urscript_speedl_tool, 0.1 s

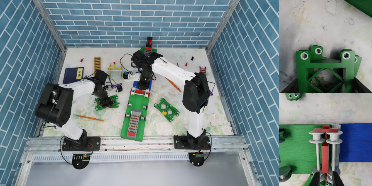R 29 757 468, -18 98 1, 19 2 98, 21. L -166 861 435, 29 95 12, 34 1 -94, 78. Camera 890, 2 87 49, 100 -2 0

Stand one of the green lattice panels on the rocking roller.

speedl(in_tool([0.004, 0.001, -0.004, 0.02, 0.05, -0.04]), a=5) # right
rq_move(200) # right
speedl(in_tool([0.000, 0.000, 0.000, 0.00, 0.00, 0.00]), a=5) # left
rq_move(155) # left
